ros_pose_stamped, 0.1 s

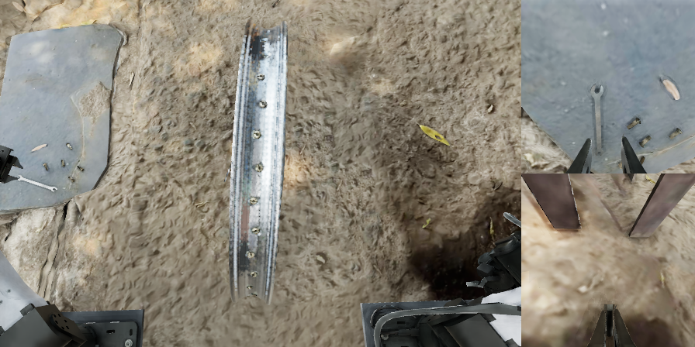R -7 -536 26, -69 -37 -62, -60 78 19, 5. L 408 634 -57, 12 -6 -99, 94 -32 14, 25. Camera 60 -1 870, 33 -2 -94, -3 -100 1
right_pose: {position: {x: -0.0072, y: -0.5363, z: 0.0256}, orientation: {x: 0.326, y: -0.840, z: 0.055, w: 0.430}}
right_gripper: {position: 0.0055}
left_pose: {position: {x: 0.4077, y: 0.6341, z: -0.0570}, orientation: {x: 0.812, y: 0.579, z: 0.034, w: 0.059}}
left_gripper: {position: 0.0252}

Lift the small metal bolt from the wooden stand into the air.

right_pose: {position: {x: 0.0045, y: -0.5318, z: 0.0136}, orientation: {x: 0.297, y: -0.849, z: 0.071, w: 0.432}}
right_gripper: {position: 0.0000}
left_pose: {position: {x: 0.4050, y: 0.6315, z: -0.0609}, orientation: {x: 0.812, y: 0.580, z: 0.027, w: 0.060}}
left_gripper: {position: 0.0262}
